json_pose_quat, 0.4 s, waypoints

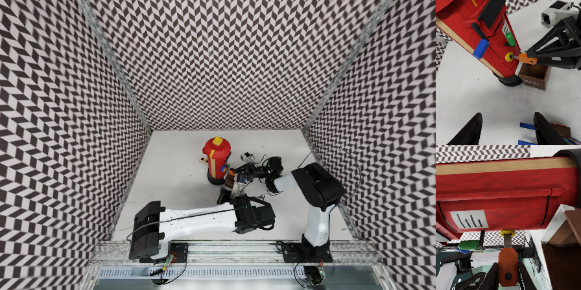R 314 -13 136, -3 100 2, 0 2 -100, 21. L 200 27 194, 80 16 -57, -7 -93 -36, 57. Camera -44 66 797, 63 1 -78, 0 -100 -1
{"right": {"position": [0.314, -0.013, 0.136], "rotation": [0.713, -0.701, -0.011, 0.010], "gripper": 0.021}, "left": {"position": [0.200, 0.027, 0.194], "rotation": [0.147, -0.880, 0.111, -0.438], "gripper": 0.057}}

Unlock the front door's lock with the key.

{"right": {"position": [0.315, -0.009, 0.136], "rotation": [0.713, -0.701, -0.006, 0.010], "gripper": 0.000}, "left": {"position": [0.200, 0.028, 0.194], "rotation": [0.146, -0.880, 0.111, -0.438]}}
